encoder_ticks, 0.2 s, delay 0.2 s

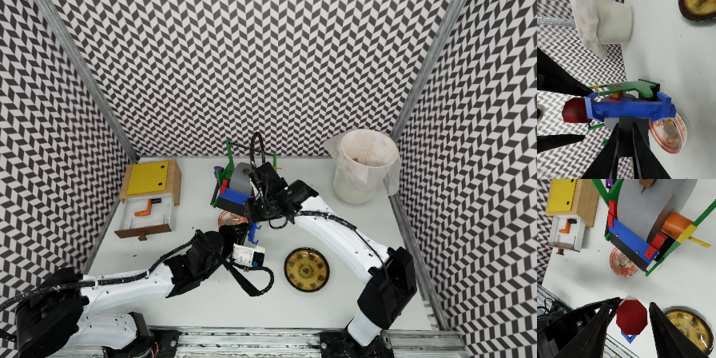R joints 41 95 91 -52 -3 24, 312 -16 221, 36 40 -84, 36 -89 -27, 51. L joints -54 77 35 22 -21 83, 286 18 171, 80 -49 -34, -29 17 -94, 16. Camera -103 -68 887, 63 2 -78, 1 -100 -1
2518,3128,3085,1452,2009,2321,51,1431,2930,2443,2302,1806,2990,16

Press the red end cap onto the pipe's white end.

2514,3131,3086,1452,2010,2321,52,1431,2930,2443,2302,1806,2990,0
